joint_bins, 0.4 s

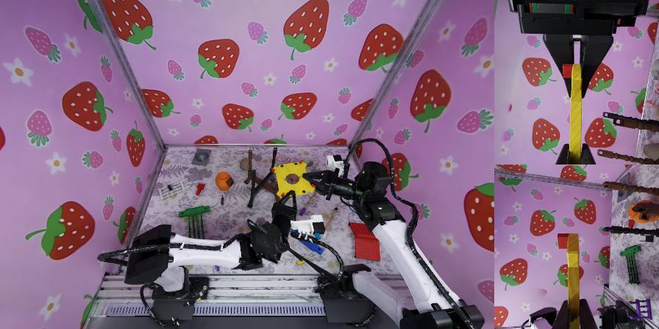R joints 6 55 51 -8 -57 73, 264 -137 350, 45 88 -11, 5 -15 -99, 8. L joints -80 88 55 45 -56 93, 203 -82 337, 90 -42 10, 4 -15 -99, 10. Camera -124 55 882, 64 0 -77, 0 -100 -1

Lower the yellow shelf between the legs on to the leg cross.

128 128 129 127 128 128 74 128 128 128 128 128 128 0
